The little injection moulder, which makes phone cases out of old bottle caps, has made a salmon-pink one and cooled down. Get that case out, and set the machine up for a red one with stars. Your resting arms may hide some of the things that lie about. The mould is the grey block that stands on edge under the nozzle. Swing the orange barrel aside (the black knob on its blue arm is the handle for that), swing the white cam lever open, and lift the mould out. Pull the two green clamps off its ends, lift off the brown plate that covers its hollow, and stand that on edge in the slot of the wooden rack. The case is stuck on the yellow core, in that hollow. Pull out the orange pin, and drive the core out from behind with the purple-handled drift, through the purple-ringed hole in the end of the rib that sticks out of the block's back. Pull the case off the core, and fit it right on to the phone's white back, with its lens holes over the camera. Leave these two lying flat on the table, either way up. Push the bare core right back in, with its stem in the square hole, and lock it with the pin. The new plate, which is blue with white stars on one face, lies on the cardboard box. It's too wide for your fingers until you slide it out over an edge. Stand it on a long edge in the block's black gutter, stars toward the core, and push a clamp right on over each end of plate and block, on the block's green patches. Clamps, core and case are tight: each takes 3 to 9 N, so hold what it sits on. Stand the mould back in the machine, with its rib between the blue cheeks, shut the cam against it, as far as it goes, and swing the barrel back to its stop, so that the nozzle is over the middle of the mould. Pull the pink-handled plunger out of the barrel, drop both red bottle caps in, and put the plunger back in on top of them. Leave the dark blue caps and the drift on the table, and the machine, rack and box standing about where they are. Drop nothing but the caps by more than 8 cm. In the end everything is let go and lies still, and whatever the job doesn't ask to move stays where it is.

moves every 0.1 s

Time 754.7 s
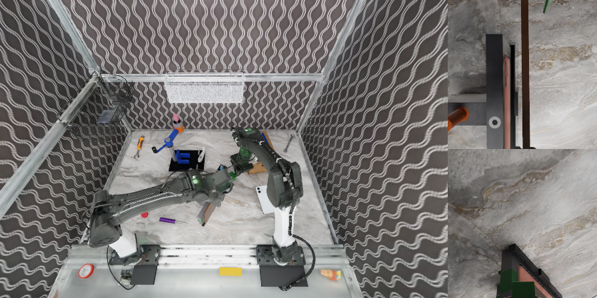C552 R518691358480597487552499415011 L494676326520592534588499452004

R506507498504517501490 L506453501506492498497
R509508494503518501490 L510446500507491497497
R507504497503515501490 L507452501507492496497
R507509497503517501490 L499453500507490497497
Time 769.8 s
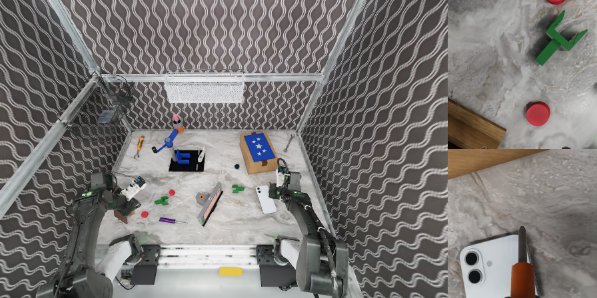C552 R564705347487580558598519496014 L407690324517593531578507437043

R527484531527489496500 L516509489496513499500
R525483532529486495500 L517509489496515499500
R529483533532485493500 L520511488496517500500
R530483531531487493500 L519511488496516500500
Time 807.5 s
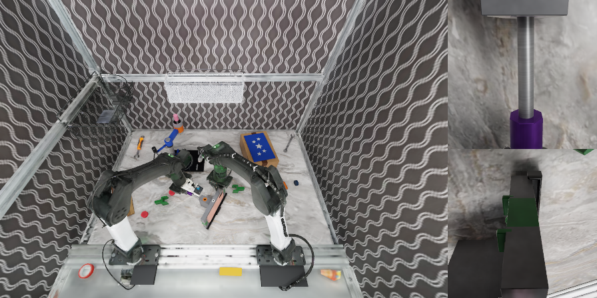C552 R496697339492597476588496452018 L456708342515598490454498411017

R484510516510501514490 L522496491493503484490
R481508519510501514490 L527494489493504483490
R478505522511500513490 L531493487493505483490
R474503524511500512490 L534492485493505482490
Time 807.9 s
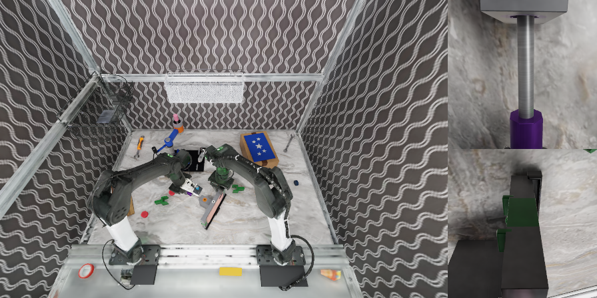C552 R496698338487597478587501451018 L456708342516598489454497411017

R471502526512500513490 L537491484492505481490
R468501528513500515490 L540490482492505480490
R465500530514500516490 L544489480491505478490
R463499532514500517490 L546489479491506478490
R461499534515500518490 L549488477490506477490
R461499534515500518490 L548488477490506477490
R461499534515500518490 L548488477490506477490
R461499534515500518490 L548488477490506477490
R461499534515500518490 L548488477490506477490
R461499534515500518490 L548488477490506477490
R461498534515500518490 L548488477490506477490
R469500528512500514490 L548490478492505480490
R478502523510500511490 L547492479493504482490
R485504518508499507490 L547493480494503485490
R491505513506499504490 L546495480495503487490
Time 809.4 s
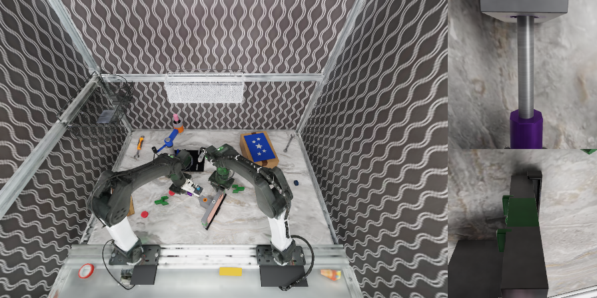C552 R496698338487597478588501452018 L456708342515598490454498411017

R490505513506499504490 L545496481494504486490
R493507510505500503490 L544497482494504486490
R496508508504500501490 L542498484495504487490
R498509507503500500490 L542499484495504487490
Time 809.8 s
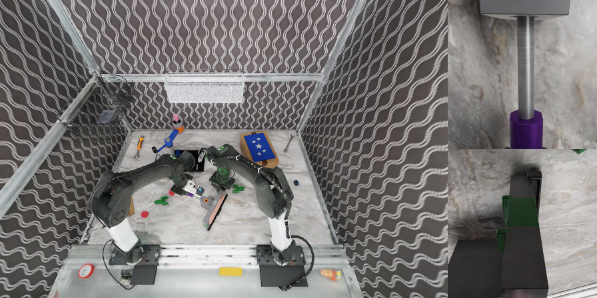C552 R498698337488597477588499453018 L458708341512599491455497411017

R497509507503500500490 L541499485495504487490
R496509508503500501490 L539499486495504486490
R495509509504500501490 L538499487495504486490
R495508508503500501490 L535499489495504486490
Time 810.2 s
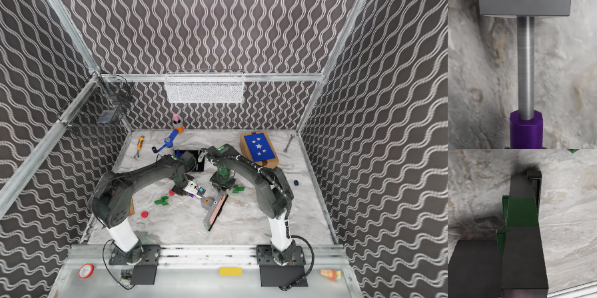C552 R498698337489597476588498453018 L458708340511599491455497411017

R495507507503500501490 L533500490495504487490
R496505506503500501490 L530500492496503488490
R496504506 L527501493496503489490
R496503505 L525501495496503489490
R497503505 L525501495496503489490
R496503505 L525501494496503489490
R497503505 L525501494496503489490
R497503505 L525501494496503489490
R496503505 L525501494496503489490
R497503505 L525501494496503489490
R497503505 L525501494496503489490
R497503505 L525501494496503489490
R497503505 L525501494496503489490
R498502503 L519501497497503490490
R499502502 L513501500498503492490
R500501501502500502490 L509501501499503492490
R501501500 L505501502499503493490
R502500499 L501501504500502494490
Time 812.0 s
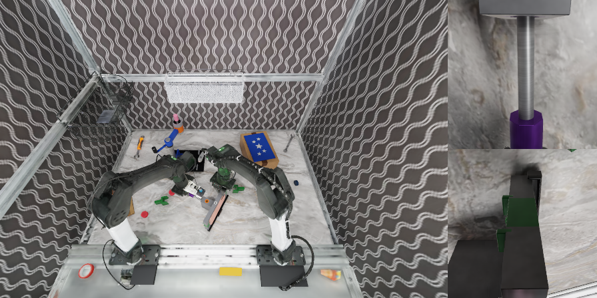C552 R498698336488597477588499452018 L458708340512599492454498411017

R503500498 L498500505501502496490
R504499498 L498500504501501496490
R505499498 L500500504500501496490
R505499498 L501500503500501497490
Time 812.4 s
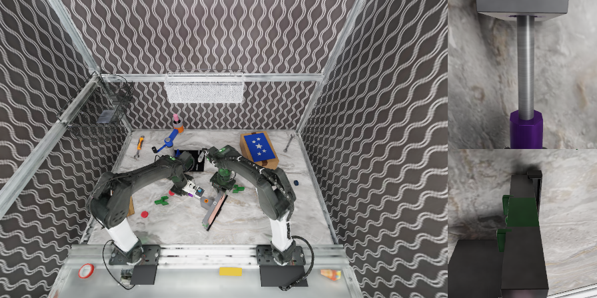C552 R498698336486597478587501451018 L458708341513599492454499411017

R506499498501497499515 L502500503500501497490
R506499498501497499515 L502500502500501497490
R506498498501497499512 L502500502500501497490
R510498497500497497500 L502500502
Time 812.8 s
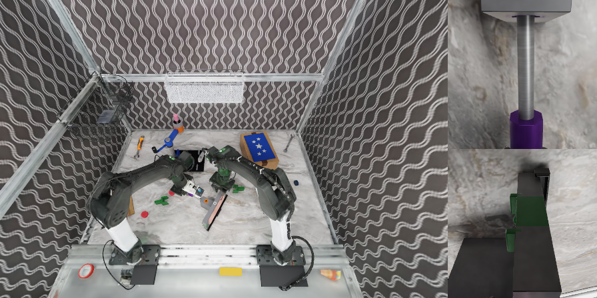C552 R497698337484596479587504451031 L458708341515599492453500412017

R510498498500497497500
R509499498500498496500
R510499500499498497500
R510498502498498498500
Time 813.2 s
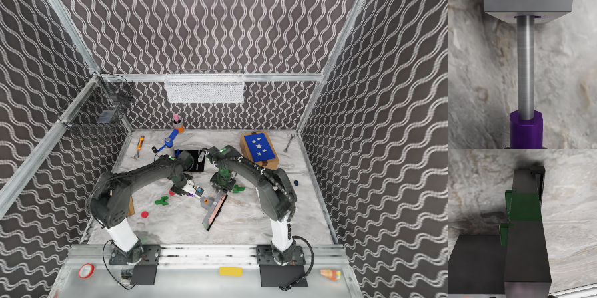C552 R498698336485596478588503453031 L458708341515598492453500412017

R508497504
R506496507
R504496510499500500500
R502495512
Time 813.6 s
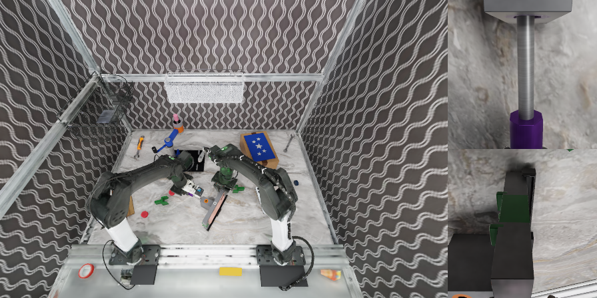C552 R499697336485596477589502454031 L458708341516598492453500412017

R502498510
R501502506
R500505504
R500505504
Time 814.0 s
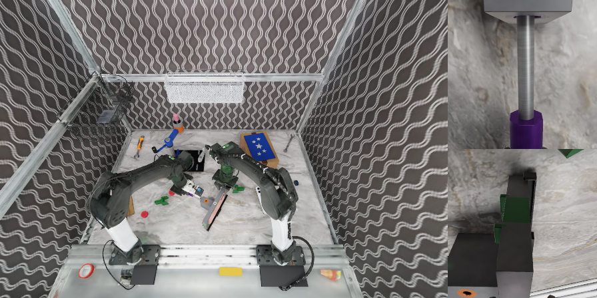C552 R500695338485596477589503454031 L458708341516598492453500412017

R500505504
R499505504
R499506504
R500505503
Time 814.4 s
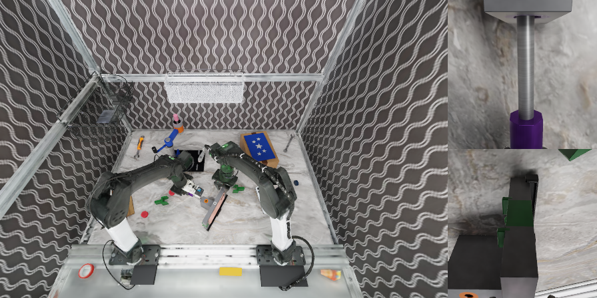C552 R500695338485596477589503454031 L458708341516598492453500412017

R501503502
hold
hold
hold
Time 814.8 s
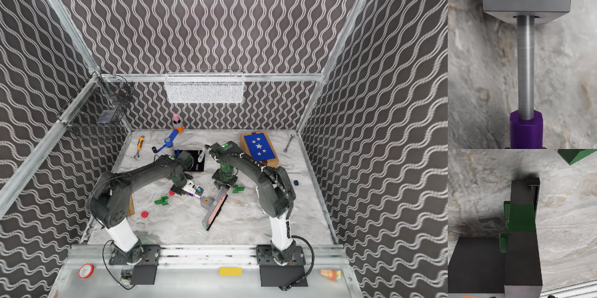C552 R500696339485596476589502454031 L458708341516598492453501412017

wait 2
R499501500500502500500
R499503500500504500500
R499503500500504500500
R499503500500504500500
R500503500
R500503499
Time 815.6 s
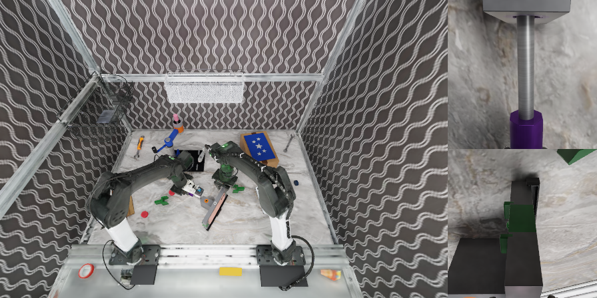C552 R500696339485596477588502452031 L458708341516598492453501412017

R500503499500502500478
R500503499500502500478
R500502499500501500488
R500502499500501500492
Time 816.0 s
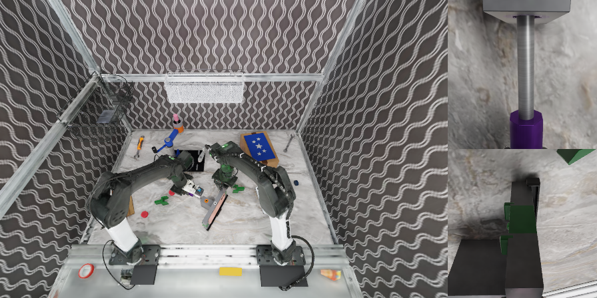C552 R500696339485596477587502451018 L458708341516598492453501412017

R500502499500500500492
R500502499500500500492
R500502499
R500502499
R495503503502500502490 L508499496498502498490
R490504508504501504490 L516498492497503495490
R488505510505501505490 L522498490496505493490
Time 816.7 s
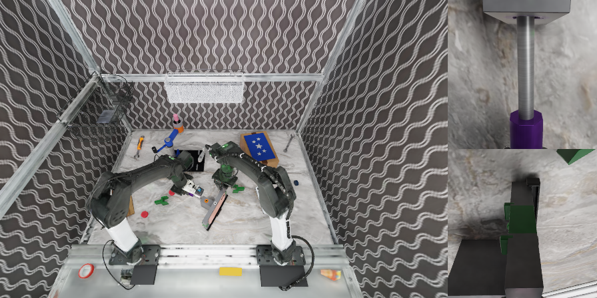C552 R500696339485596477587502451018 L458708341517598492453500412017

R485506513506501506490 L527497489495505492490
R485506513505501506490 L530496488497505493490
R486506513505501506490 L531495488498504494490
R486506513505501506490 L529495488499503495490
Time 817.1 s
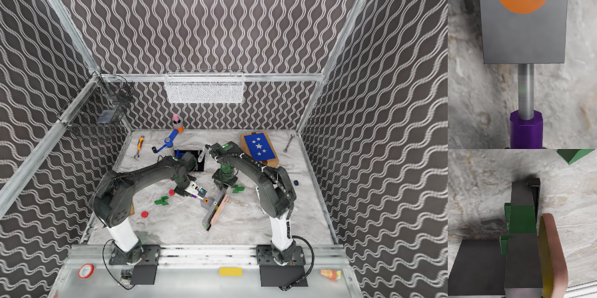C552 R500696339484596477587502451018 L463709339519598489450500413017

R485506513505501506490 L527495488499502496490
R485506513505501506490 L527495489499501497490
R485506513505501505490 L527495489500501497490
R485506513505501505490 L523496491500501497490
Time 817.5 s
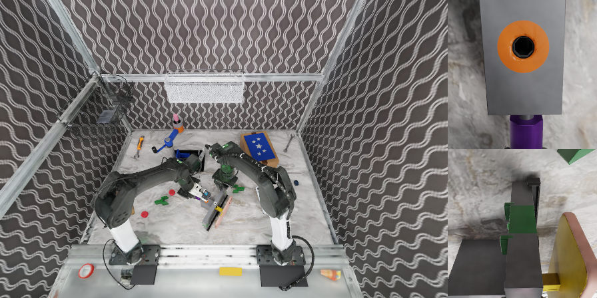C552 R500696339484596477587502451018 L468709336519598489449500414017

R485506513505501506490 L518496494500501497490
R486506513505501506490 L511496497
R486506513505501505490 L510496498
R490505508503500504490 L500498507500501499490
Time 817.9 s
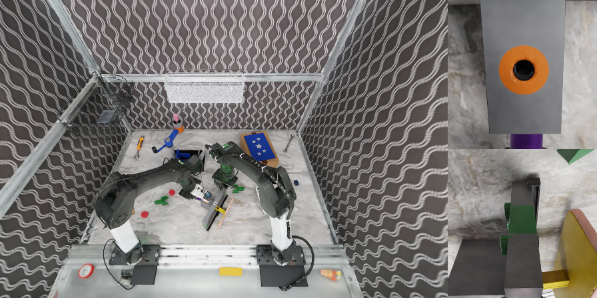C552 R500696339484596477587502450018 L469709335519598489450500414017

R495504503502500502490 L489499515501501500490
R498502501500500501490 L479500520501501501490
R502502498499499499490 L470500522502501502490
R502501498 L475499519503501503490
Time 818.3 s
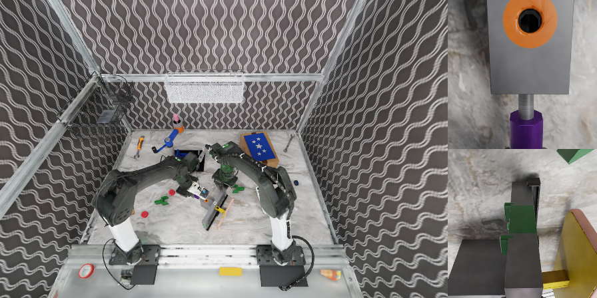C552 R500696339484596477586502450018 L464709339520597487450498413016

R501502499 L476497515504502503490
R501502499 L478497513505502503490
R501501499 L475497513504501504490
R501502499 L478497510504501504490
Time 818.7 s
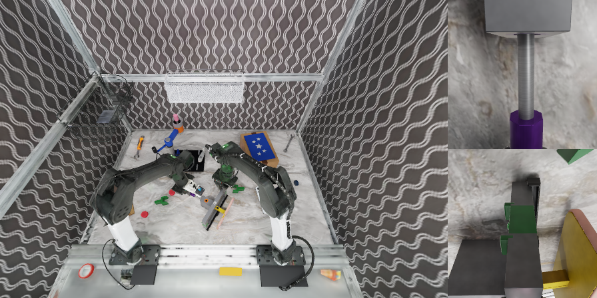C552 R500696339484596477586502449018 L460709341520597487450499414016

R501502499 L480497510504500504490
R501502498 L481497509504500504490
R501501499 L481497509504500504490
R501501498 L480497509504500505490
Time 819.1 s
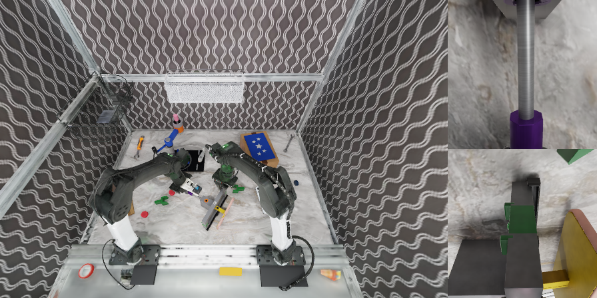C552 R500696339484596477586502449018 L457709343520597488450499413016

R501502498 L481498509504500505490
R500501498 L481498509504500505490
R500501498 L481498509504500505490
L484498507504501505490
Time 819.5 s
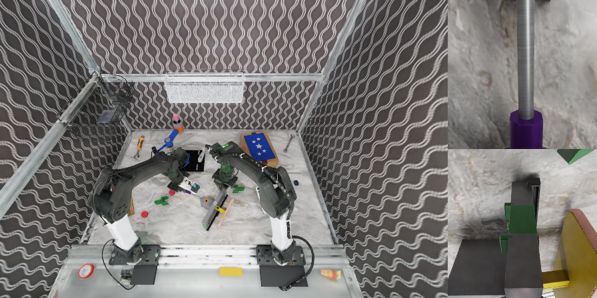C552 R500696339484596477587502450018 L454709345520597488451499413017

L487497506504501505490
L488498504503501505490
L488498504503501505490
L488498504503501505490
